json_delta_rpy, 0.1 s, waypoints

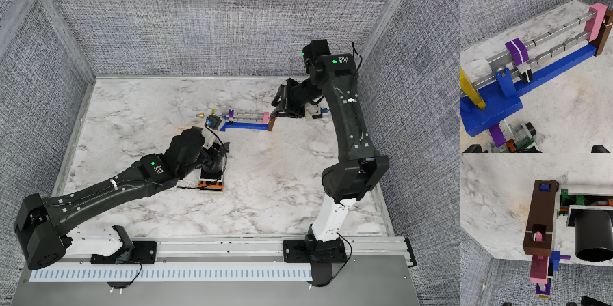R 362 -166 280, 17 53 -83, -98 13 -12, 35. L 281 8 242, 74 -50 -44, -59 -81 -7, 71. Camera -144 -15 923, 48 -2 -87, -1 -100 2

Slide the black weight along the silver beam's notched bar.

{"right": {"position": {"x": 0.5, "y": 0.6, "z": 0.1}, "rotation": {"roll": -0.3, "pitch": -0.1, "yaw": 0.4}, "grip": 0.37}, "left": {"position": {"x": 16.6, "y": -10.2, "z": -7.5}, "rotation": {"roll": -7.1, "pitch": -5.0, "yaw": 20.3}, "grip": 0.34}}
